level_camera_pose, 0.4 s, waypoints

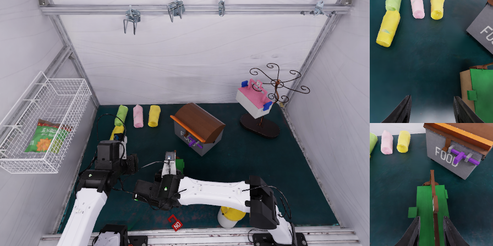R -52 707 360, 4 57 82, 100 2 -6, 32. L -221 689 396, 9 73 68, 99 -12 0, 55. Camera 875, 0 76 65, 100 0 0
R487677340504557582600502494032 L445672349509573568599488500055

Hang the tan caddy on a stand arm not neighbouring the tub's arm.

R487676341501555584600505496032 L445672349509573568599488500056
